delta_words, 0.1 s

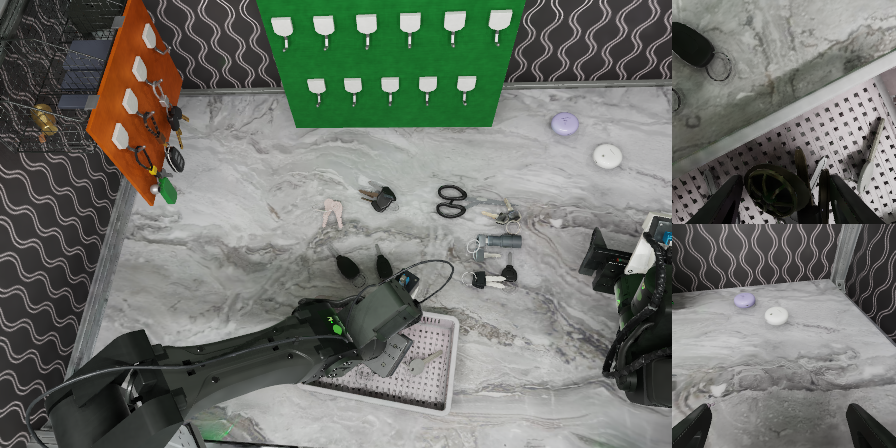R 366 781 343, 22 33 92, 97 4 -25, 90. L -18 828 218, 25 92 29, 78 -2 -62, 58. Camera 868, -10 89 45, 99 11 0

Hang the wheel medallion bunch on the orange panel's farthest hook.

R right 0 L right 7 up 56 near 3 tipaway 5 tipright 8 close 4
